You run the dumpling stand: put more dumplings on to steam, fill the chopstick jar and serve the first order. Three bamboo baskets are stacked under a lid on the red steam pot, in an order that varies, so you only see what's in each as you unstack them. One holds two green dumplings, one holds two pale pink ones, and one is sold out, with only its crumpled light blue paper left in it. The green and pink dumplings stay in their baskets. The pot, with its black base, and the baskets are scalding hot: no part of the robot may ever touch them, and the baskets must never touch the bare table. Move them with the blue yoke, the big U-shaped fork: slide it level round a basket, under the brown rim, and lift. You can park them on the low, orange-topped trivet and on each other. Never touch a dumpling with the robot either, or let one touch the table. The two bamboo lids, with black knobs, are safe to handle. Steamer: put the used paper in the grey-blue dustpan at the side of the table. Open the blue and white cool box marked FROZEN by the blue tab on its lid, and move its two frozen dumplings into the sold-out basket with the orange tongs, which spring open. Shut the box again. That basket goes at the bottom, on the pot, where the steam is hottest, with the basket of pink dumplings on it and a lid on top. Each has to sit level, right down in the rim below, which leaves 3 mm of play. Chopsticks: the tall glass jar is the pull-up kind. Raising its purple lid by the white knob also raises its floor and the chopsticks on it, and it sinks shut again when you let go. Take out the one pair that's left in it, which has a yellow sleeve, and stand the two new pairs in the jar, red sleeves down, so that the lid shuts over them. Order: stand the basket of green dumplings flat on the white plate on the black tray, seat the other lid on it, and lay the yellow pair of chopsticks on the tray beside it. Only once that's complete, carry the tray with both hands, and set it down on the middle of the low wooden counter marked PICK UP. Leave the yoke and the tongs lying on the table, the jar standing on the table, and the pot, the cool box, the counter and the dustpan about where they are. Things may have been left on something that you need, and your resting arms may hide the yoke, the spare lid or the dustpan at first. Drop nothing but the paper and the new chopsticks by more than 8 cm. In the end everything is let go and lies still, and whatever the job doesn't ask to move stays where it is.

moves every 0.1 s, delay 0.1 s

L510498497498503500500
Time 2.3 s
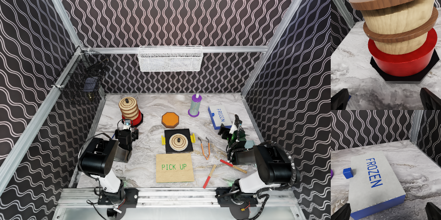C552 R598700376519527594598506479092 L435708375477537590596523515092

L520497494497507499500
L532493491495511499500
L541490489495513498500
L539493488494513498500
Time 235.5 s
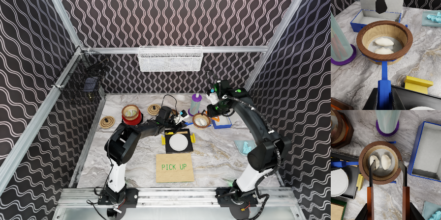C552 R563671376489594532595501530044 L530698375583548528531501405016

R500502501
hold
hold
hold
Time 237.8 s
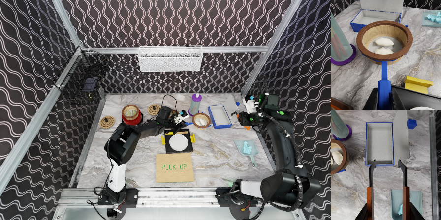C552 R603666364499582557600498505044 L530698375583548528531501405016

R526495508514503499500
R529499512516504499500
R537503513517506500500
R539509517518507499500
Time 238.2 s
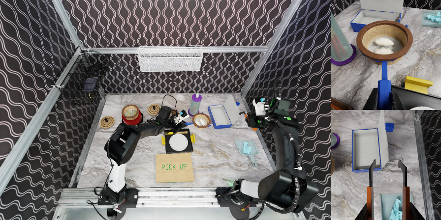C552 R614668364503578563600499497044 L530698375583548528531501405016

R534510524519506498500
R531514528520505498500
R528519531519505498500
R527521532518506499500
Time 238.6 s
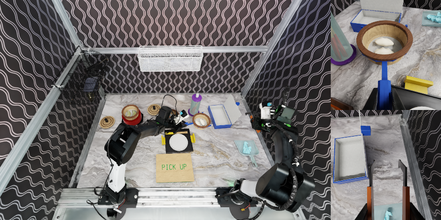C552 R624675368508570571599499490044 L530698375583548528531501405016

R524521533518506499500
R522520533516505498500
R520520532514504498500
R518520532512503497500
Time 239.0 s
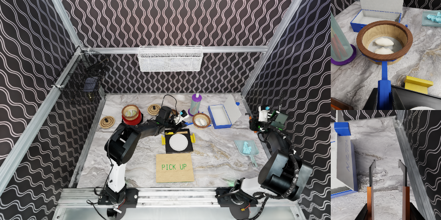C552 R630688376510565575599501485044 L530698375583548528531501405016

R515522530511502497500
R512525529510501497500
R511524526509501498500
R509522524508502498500
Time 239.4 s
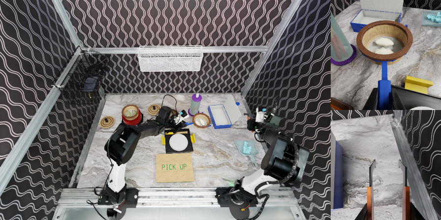C552 R634700383512563577599502484044 L530698375583548528531501405016

R505518521508501497500
R504514519508501497500
R504508514508502497500
R504506509507502498500
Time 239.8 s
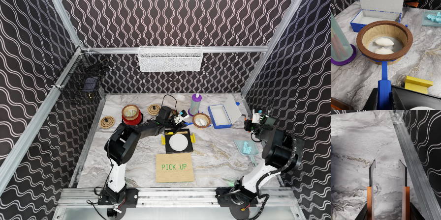C552 R636709389511562578599502484044 L530698375583548528531501405016

R502505506506502498500
R501506504505502498500
R500507502504502499500
R500507502504502499500
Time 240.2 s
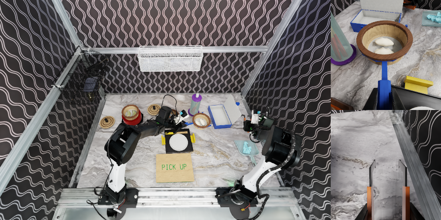C552 R636712390512560579599501484044 L530698375583548528531501405016

R501503502504502499500
R501503502504502499500
R500504501504502499500
R500505501504502499500
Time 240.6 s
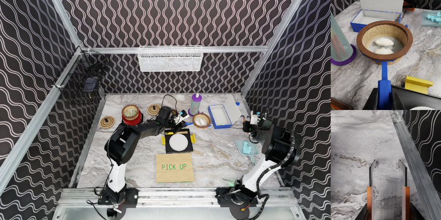C552 R637715390512560579599501484044 L530698375583548528531501405016

R499504500503502500500
R499502500503502500500
R499501499503501500500
hold
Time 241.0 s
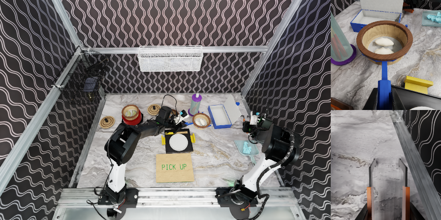C552 R637715391513559580599501484044 L530698375583548528531501405016

R499501499
R499501499
R499501499502501500523
R499501499501501500523
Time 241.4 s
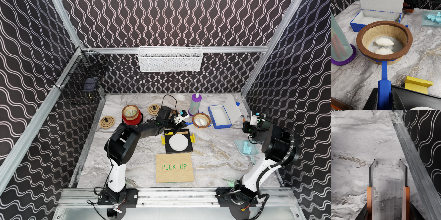C552 R637715391513557581599501483049 L530698375583548528531501405016

R499500500500501500513
hold
hold
hold
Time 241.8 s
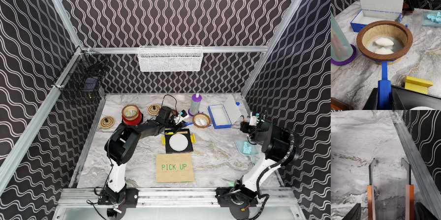C552 R636716390513557581599501483067 L530698375583548528531501405016

hold
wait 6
L495491496500497500490
L489482493500494500490
L478468488500489500490
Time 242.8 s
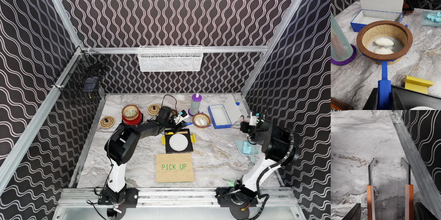C552 R636716390514557581598501483067 L529698375583548529532501405016

L470454485500485499490
L460451489500480499490
L452456494499476500490
L449474501497474501490
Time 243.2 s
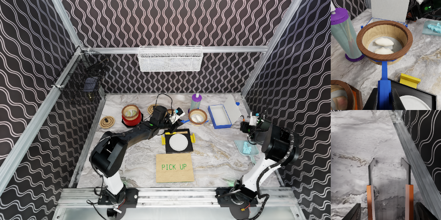C552 R636716390514557581598501483067 L521682370580545540543503410016

L446491508495473503490
L454504510494477503490
L455512512495476503490
L459514511496477502490
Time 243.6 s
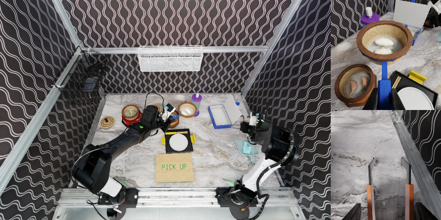C552 R636716390514558581598501483067 L508675371569545556562502422016

L464511511497479501490
L469509512499479500490
L475508511500481500490
L478509509501482500490
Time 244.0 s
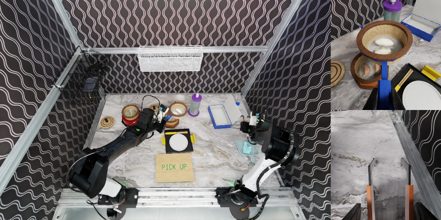C552 R636716391514557581598501483067 L499680372557549566575501434016

L483505509502485499490
L488501508504488499490
L491499508504491498490
L494500506504493498490
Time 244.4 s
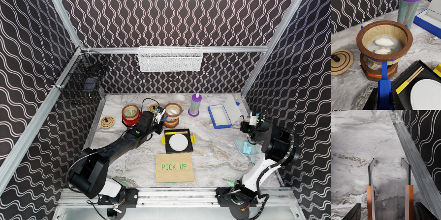C552 R636716391514557581598501483067 L494684373548551571582501443016

L495502505504494498490
L496504505504494499490
L497505505503495499490
L498502505503496499490
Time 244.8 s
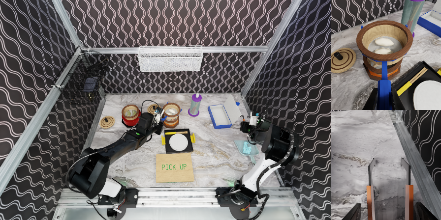C552 R636716391514557581598501483067 L493685373546550573584501446016

L498501505503496499490
L498502504502496500490
L498503503501497500490
L498503503501497500490
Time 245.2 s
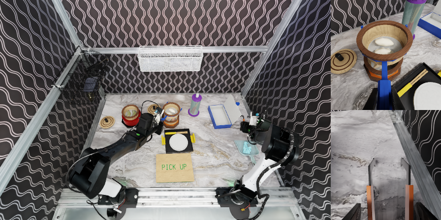C552 R636716391514557581598501483067 L493685374546549574585501447016

L498503503501497500490
L499503503
L499503502
L500503502
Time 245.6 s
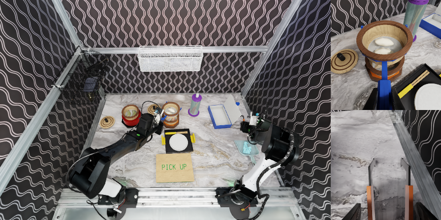C552 R636716391514557581598501483067 L493685374545548576586501449016

L500503501
hold
hold
hold
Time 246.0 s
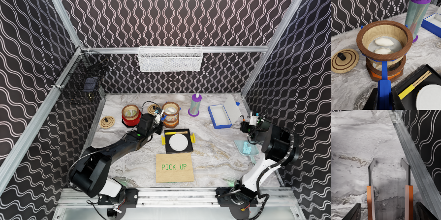C552 R636716391514557581598501483067 L493685375544548576586501449016

hold
L500503499
L500507499
L500509499
L500510500
L501509500
L501507501
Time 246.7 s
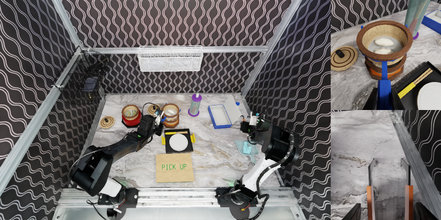C552 R636716391514557581598501483067 L492689374544549576586501449016

L501504501
hold
L501498501
L501498501
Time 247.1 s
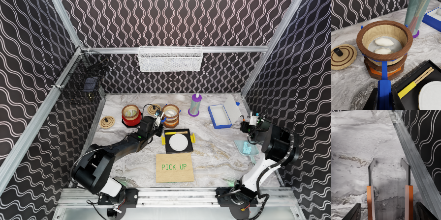C552 R636716391514557581598501483067 L493691374544549576586501449016

hold
hold
L500503500
L500506500
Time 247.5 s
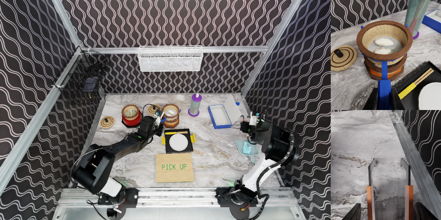C552 R636716391514557581598501483067 L493690374544548576586501449016

L500509500
L500510500
L500509500
L500508500
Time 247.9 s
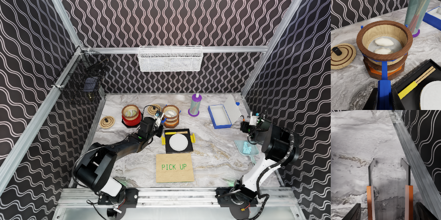C552 R636716391514557581598501483067 L493693374544548576586501449016

L500508500
L500508500
L499511498
L499513497
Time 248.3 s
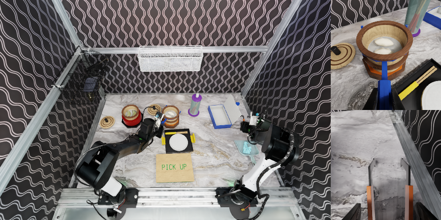C552 R636716391514557581598501483067 L493695375544547576586501449016

L498512497
L498510497
L498508497
L498507497
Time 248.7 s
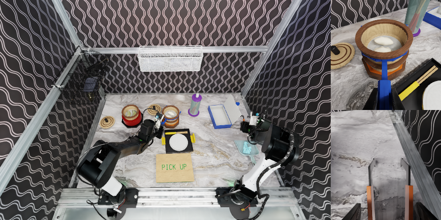C552 R636716391514557581598501483067 L493696375545545577586501449016

L498508497497500502490
L498508497497500502490
L494506490497500502490
L489504482496500503490
L487502478497500502490
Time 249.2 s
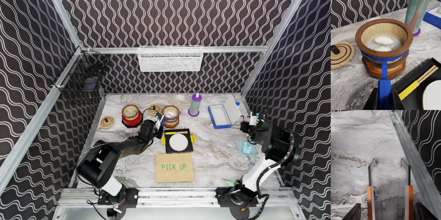C552 R636716391514557581598501483067 L492697373545547576586501449016

L488495480
L489493482
L489497482
L489500481498500501490
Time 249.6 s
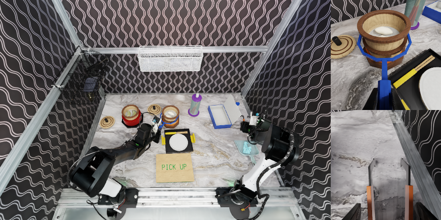C552 R636716391514557581598501483067 L489698367544548576586501449016

L489500482
L489500482
L489501481
L487501479
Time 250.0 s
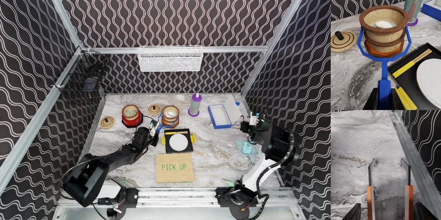C552 R636716391514557581598501483067 L486698362544548576586501449016

L487500479
L490500483
L491500486
L492502487497500502490
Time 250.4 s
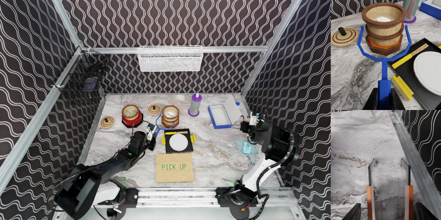C552 R636716391514557581598501483067 L483697357544547576586501449016

L492503487497500502490
L492503488498500502490
L493504488498500502490
L494504491497500502490
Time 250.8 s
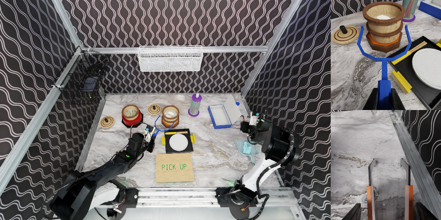C552 R636716391514557581598501483067 L481697354544548576586501449016

L497501496499500501490
L500499501500500500490
L501499502
L501499502
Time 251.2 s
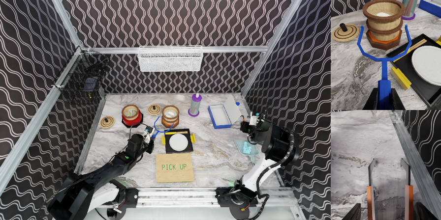C552 R636716391514557581598501483067 L480697352544549576586501449016

L500498501
L500496501
L500496502
L501496502
L500496501
L501496501
L500496502
L500496501
L501496501
L501496501
L501497501
L500497501
L501498501
L500498501
L501498501
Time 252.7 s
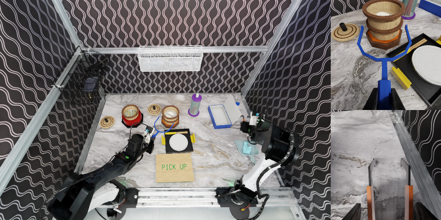C552 R636716391514557581598501483067 L480697352544549575586501449016

L501498501
hold
hold
hold
hold
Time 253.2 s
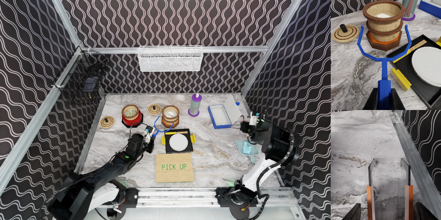C552 R636716391514557581598501483067 L480697353544548576586501449016

R499489494 L496502490500497500490
R498478489499500501500 L491503481500493500490
R499466488500500502500 L480504471500488500490
R499462488500499504500 L467514465496483502490
R499471489499499506500 L461523468493482504490
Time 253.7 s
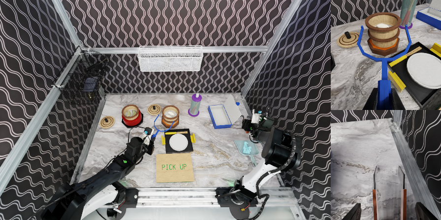C552 R636706390514555582599500483067 L480691348543541581588501453016

R500476494498498511500 L454527473491480506490
R499478497498498515500 L448530477490479507490
R498477500499497519500 L443531478489479508490
R496485499499498517500 L455532482489484508490
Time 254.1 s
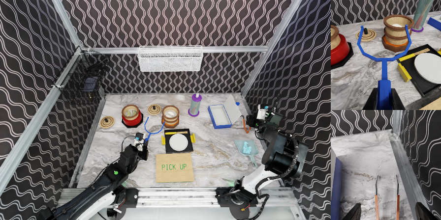C552 R637694390510554584598506484067 L470688341531538587595498467016

R492488499500498518500 L454534488489484508490
R489491499500497520500 L451536493488483508490
R489487501501497522500 L445532495490481507490
R492488501501498517500 L461528495491487506490
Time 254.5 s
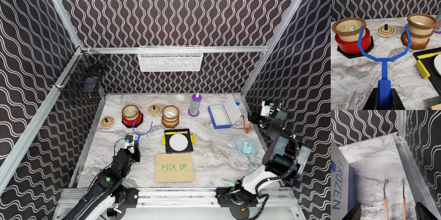C552 R636688391502554584597520485067 L456688339514540591599498485016

R490490501502498519500 L469533501491493505490
R487494500501498521500 L471537508490497505490
R487494500501498521500 L471536512491497504490
R484492502503497524500 L482531516494502503490
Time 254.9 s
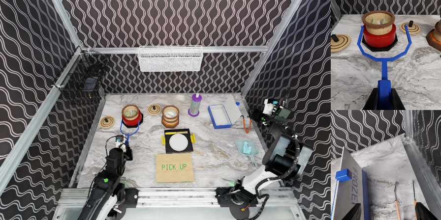C552 R634684392493551586593535487067 L442693341497544590600500503016

R480493502504497527500 L495526520498508501490
R476497502505496530473 L502518516500508500490
R475500503505496531473 L504510510502507500490
R473505503506496532485 L508502504504506500490
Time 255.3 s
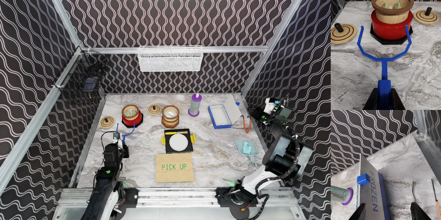C552 R629680393481545587583555490048 L436700345496550586600501504016

R473510503505495532500 L506502501503505500490
R479511502503496525500 L504509498500503501490
R482511504503496523500 L503513497498502501490
R483512504503496521500 L502512496497502501490
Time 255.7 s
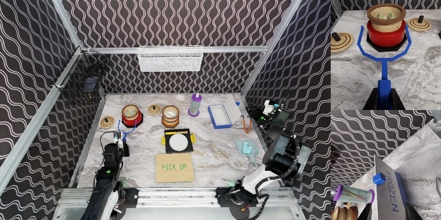C552 R623680393470533589566575494040 L438698347499545589600501500016

R483515504503496520500 L501508498
R487515503501496516500 L501504499
R489513503502496516500 L500503499
R489511504502496517500 L499502499
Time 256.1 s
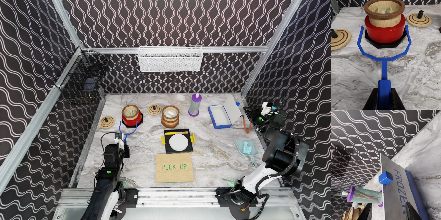C552 R620681395464525590553585498040 L438700346500547588600502499016

R488514503502496518500
R489514503501496518500
R491512503502496517500
R493509502501497512500
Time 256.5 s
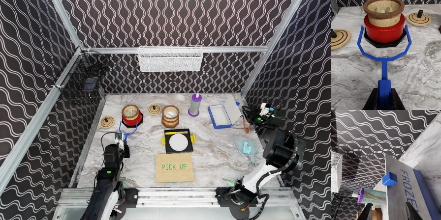C552 R618681396460517590540592501040 L438700346500547588600502498016

R494510500500497508500
R494511498499497505500
R495513497499497504500
R496515497498498503500
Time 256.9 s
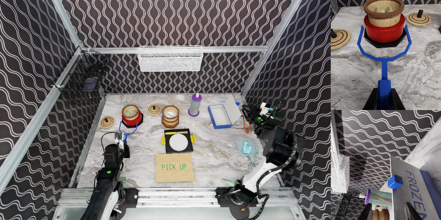C552 R618680397458511590534594504040 L438700346500547588600502498016

R496517497497498503500
R497516498497499503500
R498510499
R499504499
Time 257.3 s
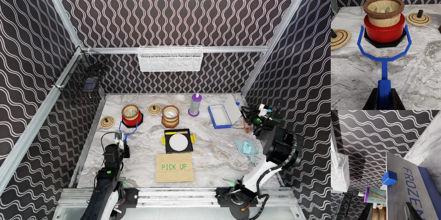C552 R617683397457512589532595503040 L438700346500547588600502498016

hold
hold
hold
hold
